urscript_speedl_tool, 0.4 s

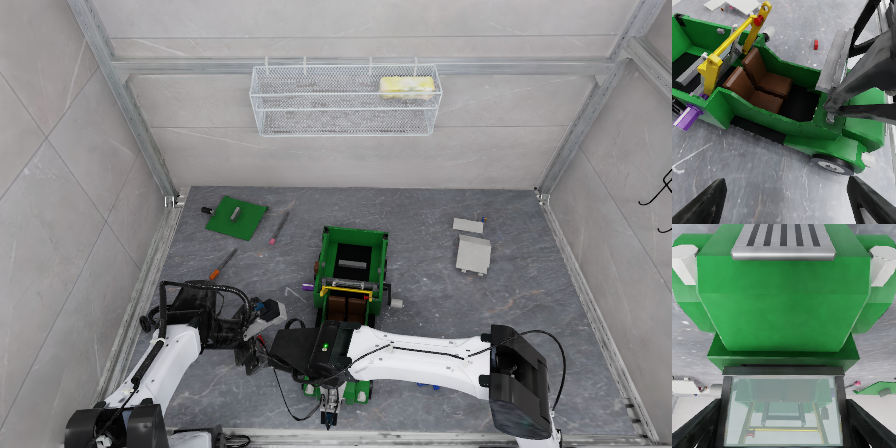R 4 777 301, 7 87 49, -99 1 13, 86. L -119 775 333, 79 57 21, 26 1 -97, 89. Camera 899, 0 78 63, 100 0 0

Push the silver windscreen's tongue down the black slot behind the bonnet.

speedl(in_tool([0.001, 0.000, 0.002, -0.02, 0.00, 0.01]), a=5) # right
rq_move(0) # right
speedl(in_tool([-0.039, -0.029, -0.041, 0.01, -0.31, -0.12]), a=5) # left
rq_move(73) # left
